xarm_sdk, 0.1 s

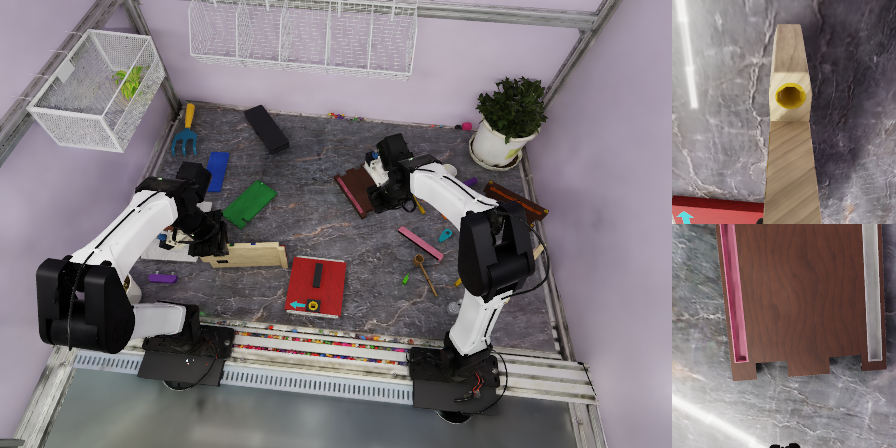R 379 -115 89, 29 18 -94, 50 -87 -2, 0. L 199 253 101, 4 -25 -97, 99 15 0, 12. Camera -160 -30 888, 50 3 -87, 10 -100 2
right.set_servo_cartesian([378.7, -114.7, 88.7, -179.1, -20.0, 29.6])
right.set_gripper_position(0)
left.set_servo_cartesian([198.6, 252.8, 101.1, 179.9, 14.7, 98.5])
left.set_gripper_position(114)

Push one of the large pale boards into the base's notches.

right.set_servo_cartesian([414.8, -90.6, 82.2, -170.3, -27.0, 26.6])
left.set_servo_cartesian([224.2, 246.9, 129.8, 173.6, 16.3, 90.3])
left.set_gripper_position(0)
